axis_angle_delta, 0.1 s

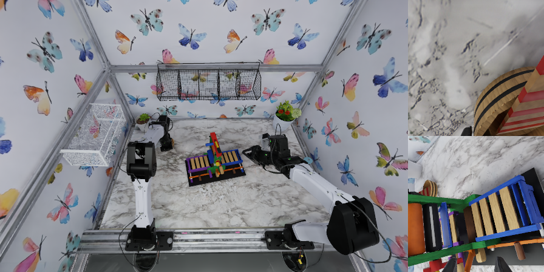R 344 -144 173, 56 58 -59, -6 -68 -73, 32. L 480 282 29, 17 0 -98, 95 26 17, 10. Camera -117 68 881, 63 0 -78, -1 -100 0

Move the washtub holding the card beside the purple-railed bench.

right position: 0.0 0.0 0.0; gripper: 3.2
left position: 0.1 0.0 0.3; rotation: 0.03 -0.99 0.12 0.1; gripper: 0.1
